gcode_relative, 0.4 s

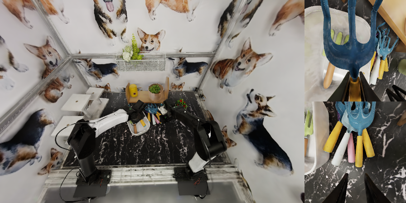R 354 -155 80, 28 25 -93, 44 -89 -11, 37. L 368 34 100, 43 -9 -90, 47 -83 31, 18. Camera -50 -55 790, 65 -2 -76, -3 -100 0

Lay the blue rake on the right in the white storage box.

T1 G91 G1 X0.2 Y-0.8 Z-9.2 A-4.9 B-0.6 C-0.8 S36.1
T2 G91 G1 X0.1 Y0.5 Z0.2 A0.1 B0.1 C0.3 S0.0
